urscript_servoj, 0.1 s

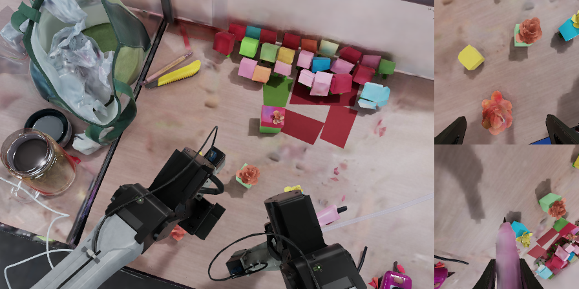R joints 36 80 64 -55 7 -93, 257 -64 156, 34 10 -94, 72 61 33, 26. L joints -23 75 57 -48 -1 -2, 277 118 145, 37 -14 -92, -36 -93 0, 89. Camera 101 20 953, 34 10 -93, 29 -96 0
servoj([0.6363, 1.3915, 1.1110, -0.9521, 0.1181, -1.6299]) # right
rq_move(183) # right
servoj([-0.3984, 1.3137, 0.9893, -0.8427, -0.0158, -0.0263]) # left
rq_move(9) # left

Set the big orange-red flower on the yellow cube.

rq_move(255) # right
servoj([-0.3355, 1.1188, 0.8321, -0.8425, -0.0024, -0.0036]) # left
rq_move(1) # left
